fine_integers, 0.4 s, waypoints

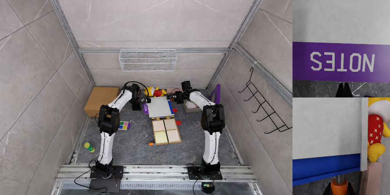R 526 -163 101, 41 45 -79, 86 10 50, 19. L 422 114 98, 3 -30 -95, -99 -15 1, 0. Camera -122 54 892, 65 1 -76, 1 -100 0
52638,-16317,10144,18210,23008,9998,1897,42181,11374,9834,22149,-18969,3293,0

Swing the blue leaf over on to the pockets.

52641,-16317,10148,18188,23025,10007,0,43000,8604,10534,21444,-18985,4113,0
